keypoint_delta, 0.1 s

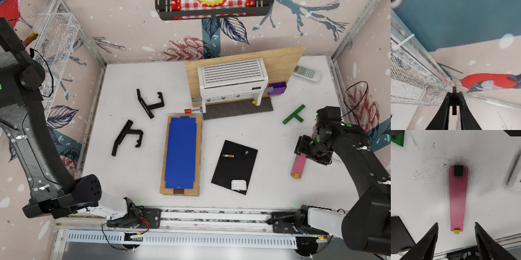R 348 790 224, 1 100 5, 90 1 -43, 62. L -519 386 354, -83 35 43, -25 -93 28, 16. Camera 853, -7 92 39, 100 8 0

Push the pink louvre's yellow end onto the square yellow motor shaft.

R499500494493501488501499484 L499507504505513498502500500
